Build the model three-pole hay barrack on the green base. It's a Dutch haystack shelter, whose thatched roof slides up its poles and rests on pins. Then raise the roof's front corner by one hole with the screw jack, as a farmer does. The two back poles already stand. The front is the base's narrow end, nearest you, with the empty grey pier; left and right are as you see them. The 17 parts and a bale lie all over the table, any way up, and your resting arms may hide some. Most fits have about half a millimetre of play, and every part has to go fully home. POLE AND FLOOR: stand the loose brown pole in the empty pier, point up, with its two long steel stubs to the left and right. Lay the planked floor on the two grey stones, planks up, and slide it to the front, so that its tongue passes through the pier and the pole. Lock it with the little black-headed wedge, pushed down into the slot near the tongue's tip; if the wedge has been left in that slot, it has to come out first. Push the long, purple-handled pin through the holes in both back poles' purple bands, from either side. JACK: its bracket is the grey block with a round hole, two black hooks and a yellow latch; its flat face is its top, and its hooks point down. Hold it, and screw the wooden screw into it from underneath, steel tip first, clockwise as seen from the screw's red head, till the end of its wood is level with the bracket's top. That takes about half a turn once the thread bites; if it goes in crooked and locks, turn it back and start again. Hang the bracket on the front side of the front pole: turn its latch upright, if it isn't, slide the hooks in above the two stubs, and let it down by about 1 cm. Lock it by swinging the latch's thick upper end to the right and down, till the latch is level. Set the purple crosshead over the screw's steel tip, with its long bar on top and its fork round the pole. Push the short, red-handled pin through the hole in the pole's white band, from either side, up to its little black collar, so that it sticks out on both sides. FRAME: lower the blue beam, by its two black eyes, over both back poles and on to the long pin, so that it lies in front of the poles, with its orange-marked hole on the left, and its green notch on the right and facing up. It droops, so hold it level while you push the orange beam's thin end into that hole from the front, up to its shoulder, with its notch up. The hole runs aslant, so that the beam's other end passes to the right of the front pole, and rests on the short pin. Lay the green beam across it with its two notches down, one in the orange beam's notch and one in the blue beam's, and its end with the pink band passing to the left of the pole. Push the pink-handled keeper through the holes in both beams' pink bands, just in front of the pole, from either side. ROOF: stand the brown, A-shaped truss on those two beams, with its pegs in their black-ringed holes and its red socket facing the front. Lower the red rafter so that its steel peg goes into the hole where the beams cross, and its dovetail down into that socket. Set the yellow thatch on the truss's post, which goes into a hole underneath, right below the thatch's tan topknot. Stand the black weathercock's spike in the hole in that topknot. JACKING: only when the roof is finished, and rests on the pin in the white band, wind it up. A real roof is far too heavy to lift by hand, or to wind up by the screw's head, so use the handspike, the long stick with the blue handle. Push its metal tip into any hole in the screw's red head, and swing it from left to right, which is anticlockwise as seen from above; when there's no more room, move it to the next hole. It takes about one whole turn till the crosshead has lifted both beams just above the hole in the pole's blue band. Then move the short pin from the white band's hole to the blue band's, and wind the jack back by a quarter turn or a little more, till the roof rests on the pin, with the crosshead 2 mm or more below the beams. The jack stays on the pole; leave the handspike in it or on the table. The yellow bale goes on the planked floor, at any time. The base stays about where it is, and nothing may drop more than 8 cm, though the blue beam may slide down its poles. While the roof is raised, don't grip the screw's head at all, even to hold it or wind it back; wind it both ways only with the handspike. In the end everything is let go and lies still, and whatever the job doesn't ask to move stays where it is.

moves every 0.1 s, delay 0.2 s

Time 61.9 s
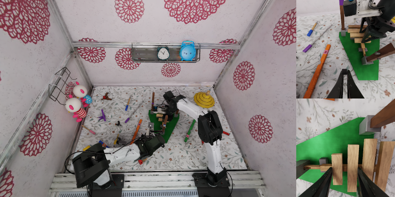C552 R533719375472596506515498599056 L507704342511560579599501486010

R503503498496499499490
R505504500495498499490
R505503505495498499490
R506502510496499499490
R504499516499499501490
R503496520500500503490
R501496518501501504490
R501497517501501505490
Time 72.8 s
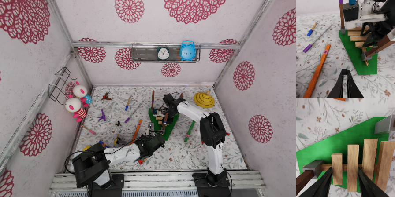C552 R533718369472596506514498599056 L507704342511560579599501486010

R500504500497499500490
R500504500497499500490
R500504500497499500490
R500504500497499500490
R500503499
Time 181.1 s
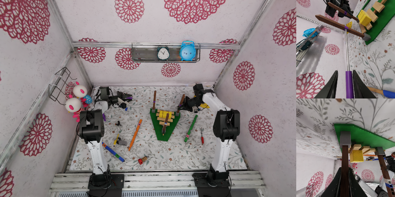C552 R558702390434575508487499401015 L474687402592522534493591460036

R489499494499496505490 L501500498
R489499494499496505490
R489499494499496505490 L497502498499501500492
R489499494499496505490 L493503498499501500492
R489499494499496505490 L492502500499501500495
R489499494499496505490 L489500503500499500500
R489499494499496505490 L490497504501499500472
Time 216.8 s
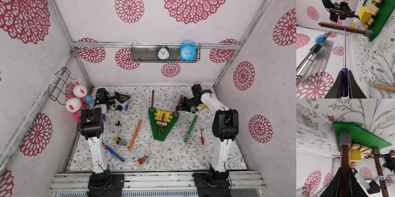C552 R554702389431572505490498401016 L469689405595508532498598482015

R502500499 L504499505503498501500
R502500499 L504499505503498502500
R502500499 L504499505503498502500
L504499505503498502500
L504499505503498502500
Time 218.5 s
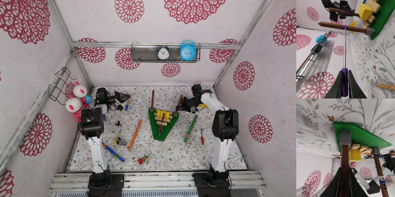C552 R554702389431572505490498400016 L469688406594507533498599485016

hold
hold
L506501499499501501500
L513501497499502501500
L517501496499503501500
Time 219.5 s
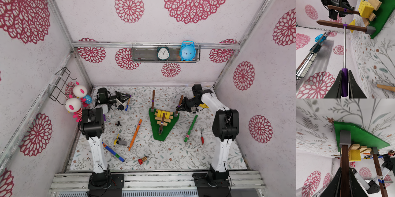C552 R555702388431573504491497400016 L470689407594508534497599485016

R498500502 L515500492499506500500
R498500502 L515500492499506500500
R498500502 L514499493499506499500
R498500502 L514499493499506499500
R498500502 L514499493499506499500
R498500502 L514499492499506499500
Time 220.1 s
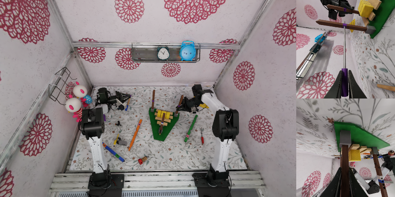C552 R555702388431573504491497400016 L471689407593508535497599485016

R498500502 L514499492499506499500
R499500502 L514499492499506499500
R499500501 L514499492499506499500
R498500503 L517498488499509498490
R497500504500502500490 L521497483499512497490
R495500504 L526496481499514497490
R494500504 L531496478499516497490
R492499505 L536495475499518497490
R491500505 L541495472499520496490
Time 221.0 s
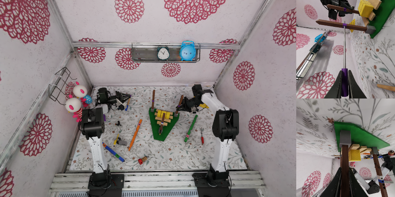C552 R555702388431573504491497400016 L471689407593508535497599485015

R490500505 L546494470499522496490
R488500506 L551494467499523496490
R487500506 L555494465499525496490
R486500506 L559494463499526496490
R485500506 L562494462499527496490
R483500505501500501490 L564494461499527496490
R482500506 L565494460499527495490
R481500506 L566495458499528495490
R480500505502499503490 L564495458498528495490
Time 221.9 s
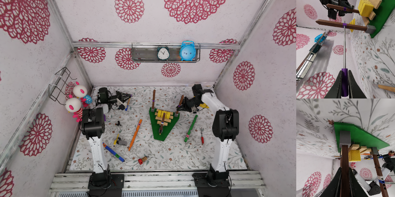C552 R556702388433574504490497401016 L471689408593509535496599486015

R479500505502499504490 L563496457498529495490
R478499505502499504490 L562496456497529495490
R478499505502499504490 L562496456497530495490
R478500505502499504490 L562496456497530495490
R478499505502499504490 L562496456497530495490
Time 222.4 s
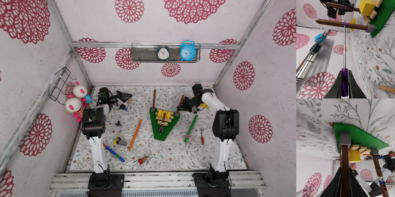C552 R557702389434575505489496401016 L472689408593508536496599487015

R478499505502499504490 L562496456497530495490
R478500505502499504490 L562496456497530495490
R478499505502499504490 L562496456497530495490
R478499505502499504490 L562496455497530495490
R478500505502499504490 L562496455498530495490
R478499505502499504490 L561496455498530495490
R478500505502499504490 L562496455498530495490
R500500500500500500490 L500500500500500500490
hold
L504500498
L505500497
R500500498 L501500499500501500490
R502500497500499500490 L497500500500500500490
R504500497 L494500501
R506500497 L491500501500499500490
R507500497 L489500501
R508500497 L488500502500498500490
R507500497 L488500502
R507500497 L488500502
R507500497 L488500502
R507500497 L488500502
R507500497 L491500501
R505500497 L491500501
R505500497 L492500501
R505500497 L492500501
R505500497 L492500501
R505500497 L492500501
R505500497 L493500501
R505500497 L493500501
R505500497 L493500501
R505500497 L493500501
R505500497 L493499501
R505500497 L493500501
R505500497 L493499501
R505500497 L493499501
R505500497 L493499501
R505500497 L494499501
R502500499500500500490 L498499500500501499490
R500500502500501500490 L503499498500503498490
R498500503 L506499498500503498490
R496500503 L509499498500504498490
R495500505 L512500497500505498490
R492500505 L515500497500506498490
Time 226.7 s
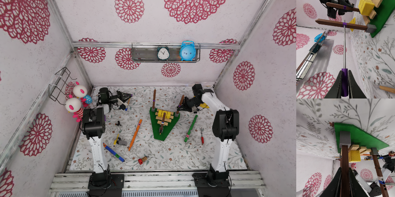C552 R557702389434575505489496401016 L472689408593508536496599487015

R490500505 L518501497499506498490
R488500504 L521503496499506498490
R488500504 L520503496499506498490
R488500504 L520502496499506498490
R488500504 L520502495499506498490
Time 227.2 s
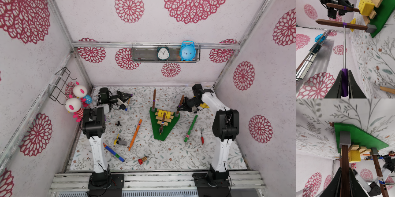C552 R557702389434575505489496401016 L472689409593508535497599487015

R488500504 L520502495499505499490
R489500504 L520502495499505499490
R489500504 L520502495499505499490
R489500504 L517502496499505499490
R489500504 L516502496499504499490
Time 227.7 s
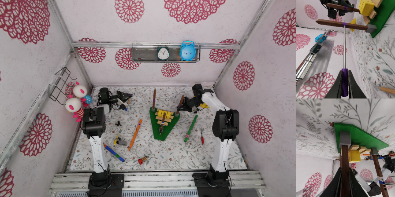C552 R557702389434575505489496401016 L472689409593507535497599487015

R489500504 L516501496498504499490
R489500504 L515501495498504499490
R489500504 L514501495498504500490
R489500504 L514501496498504500490
R489500504 L514501496498503500490
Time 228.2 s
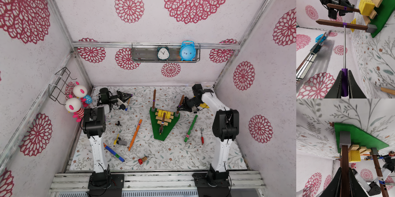C552 R557702389434575505489496401016 L472689409594506535498599488015

R489500504 L514501496498503500490
R489500504 L514501496499503500490
R489500504 L514501495499503500490
R489500504 L514501495499503500490
R489500504 L514501495499504500490
R489500504 L514501495499504500490
R489500504 L514502495498503501490
R489500504 L514504495498503502490
R489500504 L514502495498503502490
R489500504 L514501494499503503490
R489500504 L513500494500503503490
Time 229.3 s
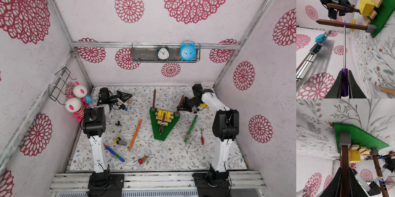C552 R557702389434575505489496401016 L472689409594507534498599487015

R489500504 L513499494500503504490
R489500504 L514496494501503503490
R489500504 L513493494502503503490
R489500504 L513494494503502503490
R489500504 L513494494503502503490
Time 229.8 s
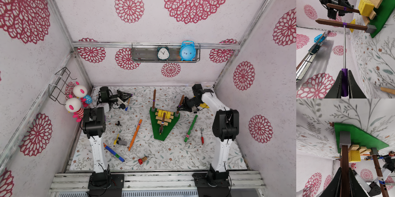C552 R557702389434575505489496401016 L473689410594508533496599485015

R489500504 L513494494503502502490
R489500504 L513494494503502502490
R489500504 L513494494503502502490
R489500504 L513495494503502502490
R489500504 L513494494503502502490
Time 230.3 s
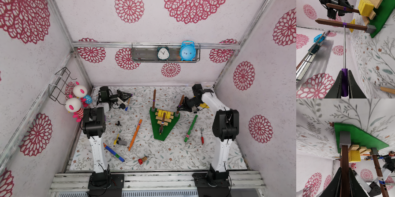C552 R557702389434575505489496401016 L473689410594509534496599485015

R489500504 L514495494503502502490
R489500504 L514495494503502502490
R489500504 L513495494503502502490
R489500504 L513495494502502502490
R489500504 L513495494502502502490
R489500504 L513495494502502502490
R489500504 L513494494503502502490
R489500504 L513495494503502503490
R489500504 L513497493502502504490
R489500504 L513496493502502505490
R489500504 L513495493503502505490
R489500504 L513495494504502505490
R489500504 L513494494504502505490
R489500504 L514491494506503505490
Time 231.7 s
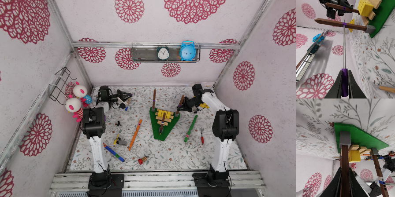C552 R557702389434575505489496401016 L473689409594511534494598484015

R489500504 L514488494507503504490
R489500504 L514489494507503504490
R489500504 L514490494507503503490
R489500504 L514490494507503503490
R489500504 L514490494507503503490
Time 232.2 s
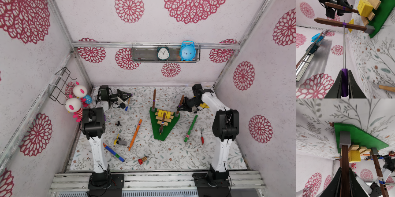C552 R557702389434575505489496401016 L473688409593513533493598482015

R489500504 L514490494507503503490
R489500504 L514490494507503503490
R489500504 L514490494507503503490
R489500504 L514490494507503503490
R489500504 L514490494507503503490
R489500504 L514490494507503503490
R489500504 L514490494507503503490
R489500504 L514490494507503503490
R489500504 L514490494507503503490
R492500503500500500490 L510494496504501501490
R494500501 L505498498501499500490
R494500501 L505498497
R494500501 L505497496502498500490
R494500501 L505498495501497500490
R494500501 L505498493
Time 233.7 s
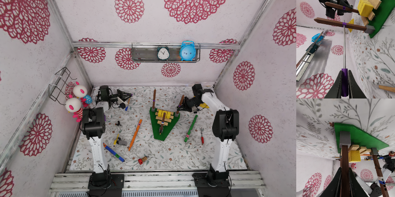C552 R557702389435575505489496401016 L473689409593512534493598482015

R494500501 L507497494
R494500501 L509496494
R494500501 L512496494
R494500501 L514496494
R495500501 L516497492
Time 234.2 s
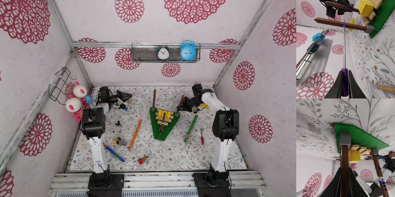C552 R557702389435576505489496401016 L472689409593511536495598483015

R495500501 L518497491500501502490
R495500501 L518497491
R494500501 L518497491
R494500501 L518497491
R494500501 L518497491
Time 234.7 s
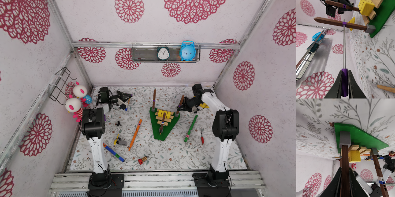C552 R557702389435576505489496401016 L472689408592511537495598483015

R494500501 L518497491
R494500501 L518497491
R494500501 L518497491
R494500501 L518497491
R494500501 L518497491
R495500501 L518497491
R494500501 L518497491
R494500501 L518497491
R494500501 L518497491500502502490
R500500500 L500500500500500500490
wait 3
L500501500500499501509
L499502500500497502500
L500499498501498502500
L500497495501498502500
L500497495
L500497495
L501496496
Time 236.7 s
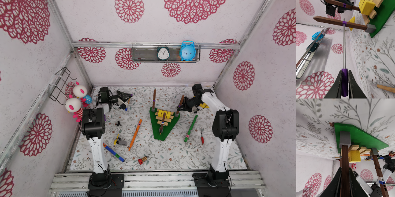C552 R557702389435576505489496401016 L472689409592511538495598482016

L502496497501498502500
L504496497
L505496496
L506496495
L507496495
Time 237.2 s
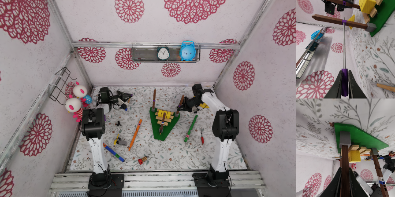C552 R557702389435576505489496401016 L473689409591513540494598482016

L509496494
L510496493
L511496493
L512496493
L513497492500503500500
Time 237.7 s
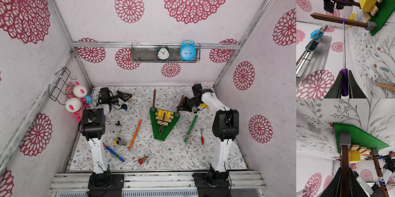C552 R557702389435576505489496401016 L473689409590513542494598482016

L514497491500504500500
L514497491500504500500
L514497491500504500500
L514497491500504500500
L514497490500504500500
L514497490500504500500
L514497490500505500500
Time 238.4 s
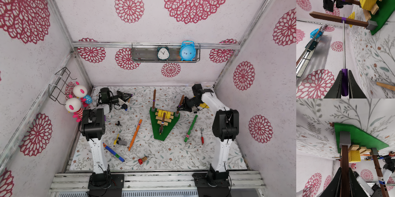C552 R557702389435576505489496401016 L473689409589513544494598482016

L514497490500505499500
L513497490500505499500
L513497490500505499500
L514497490500505499500
L514497490500505500500
